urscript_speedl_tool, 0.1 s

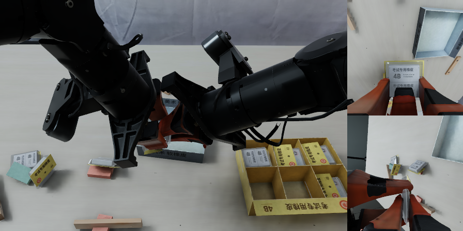R -12 318 292, -77 60 20, 62 78 7, 7. L -26 321 293, 39 90 18, 5 -22 97, 37. Camera 476, -1 71 71, 100 1 0

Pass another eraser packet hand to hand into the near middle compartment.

speedl(in_tool([-0.012, 0.000, 0.002, 0.00, 0.00, 0.00]), a=5) # right
rq_move(255) # right
speedl(in_tool([0.005, -0.007, 0.005, 0.00, 0.00, 0.00]), a=5) # left
rq_move(255) # left
